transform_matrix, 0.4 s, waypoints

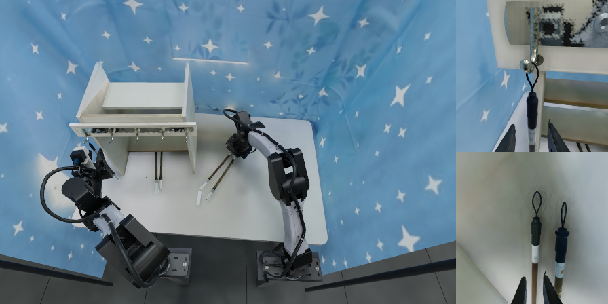R 452 -13 40, 19 33 -93, -51 -77 -38, 15. L 302 448 248, 98 21 0, 21 -98 0, 29. Camera -117 10 947, 53 0 -85, 3 -100 2
right matrix: 0.840 -0.508 0.193 0.452 -0.543 -0.774 0.326 -0.013 -0.016 -0.379 -0.925 0.040; gripper: 0.015
left matrix: 0.001 0.207 0.978 0.302 -0.002 -0.978 0.207 0.448 1.000 -0.002 -0.001 0.248; gripper: 0.029

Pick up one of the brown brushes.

right matrix: 0.831 -0.524 0.189 0.454 -0.556 -0.772 0.307 -0.009 -0.015 -0.360 -0.933 0.031; gripper: 0.014
left matrix: 0.013 0.206 0.978 0.279 0.013 -0.978 0.206 0.441 1.000 0.010 -0.015 0.242; gripper: 0.030
